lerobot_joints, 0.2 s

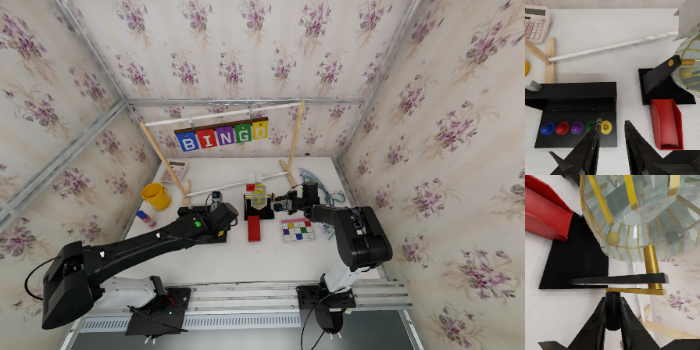R joints 7 100 42 17 -41 -87, 382 -148 81, 49 72 -50, 68 4 73, 18. L joints -53 82 55 -37 -34 -46, 272 105 137, 67 5 -74, 4 -100 -3, 32. Camera -56 -60 791, 64 -2 -77, -2 -100 1
{"right_j1.pos": 6.8, "right_j2.pos": 99.8, "right_j3.pos": 42.1, "right_j4.pos": 16.5, "right_j5.pos": -41.3, "right_j6.pos": -86.9, "right_grip.pos": 19, "left_j1.pos": -52.7, "left_j2.pos": 82.0, "left_j3.pos": 55.1, "left_j4.pos": -36.6, "left_j5.pos": -33.9, "left_j6.pos": -46.0, "left_grip.pos": 35}

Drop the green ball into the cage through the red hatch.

{"right_j1.pos": 6.9, "right_j2.pos": 99.8, "right_j3.pos": 42.1, "right_j4.pos": 15.9, "right_j5.pos": -41.0, "right_j6.pos": -86.9, "right_grip.pos": 14, "left_j1.pos": -49.5, "left_j2.pos": 77.7, "left_j3.pos": 48.7, "left_j4.pos": -35.1, "left_j5.pos": -28.5, "left_j6.pos": -44.2, "left_grip.pos": 34}
